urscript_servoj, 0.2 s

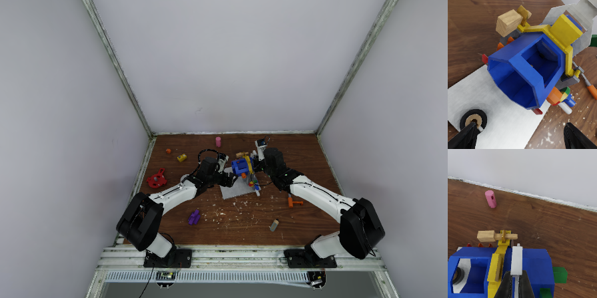R joints 32 84 58 -3 15 7, 400 -97 212, 84 24 -48, 28 -96 1, 9. L joints -32 89 51 0 15 -16, 344 39 137, 51 -62 -59, -53 -77 36, 87. Camera -130 49 910, 64 2 -77, 0 -100 -2
servoj([0.5648, 1.4723, 1.0195, -0.0546, 0.2612, 0.1304]) # right
rq_move(231) # right
servoj([-0.5575, 1.5518, 0.8894, 0.0020, 0.2546, -0.2715]) # left
rq_move(19) # left

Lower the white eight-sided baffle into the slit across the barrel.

servoj([0.5653, 1.4806, 0.9680, 0.0137, 0.2610, 0.1253]) # right
rq_move(255) # right
rq_move(21) # left
